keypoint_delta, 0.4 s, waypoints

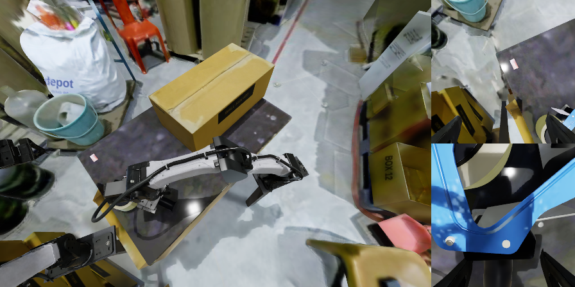R -224 659 132, -11 99 6, 32 -2 95, 76. L -565 438 202, -17 88 45, 93 0 36, 91. Camera 700, 0 87 49, 100 0 0

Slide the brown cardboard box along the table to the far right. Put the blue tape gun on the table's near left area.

R542438507477493496480499504 L500500500504500502496500499
